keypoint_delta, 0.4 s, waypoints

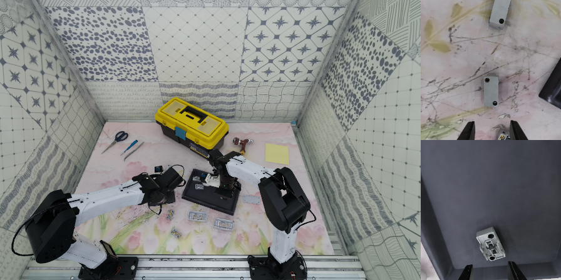R 69 838 379, 3 100 -3, 39 2 92, 30. L -193 813 357, -7 93 37, 98 0 18, 32. Camera 886, 0 77 63, 100 0 0

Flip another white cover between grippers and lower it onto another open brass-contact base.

R501490499482501519508499492 L500500500504500501495500499
